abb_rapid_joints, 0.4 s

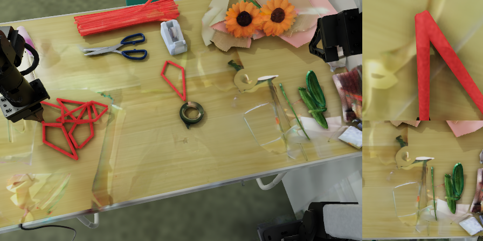R joints -13 78 99 -83 -5 -11, 280 -358 308, 47 -2 -88, -1 -100 1, 92. L joints -7 132 106 -69 5 -28, 415 246 19, -11 -7 -99, 37 -93 3, 2. Camera -4 1 703, 44 -13 -89, -23 -97 3
T_ROB_R: MoveAbsJ [-12.7,77.8,98.5,-83.3,-5.3,-11.5], vmax, fine, tool0;
T_ROB_R: g_MoveTo 92.2;
T_ROB_L: MoveAbsJ [-6.8,132.4,105.7,-68.9,5.1,-27.9], vmax, fine, tool0;
T_ROB_L: g_MoveTo 2.0;

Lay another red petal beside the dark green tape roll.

T_ROB_L: MoveAbsJ [-6.7,126.0,105.4,-69.0,5.1,-27.8], vmax, fine, tool0;
T_ROB_L: g_MoveTo 1.4;
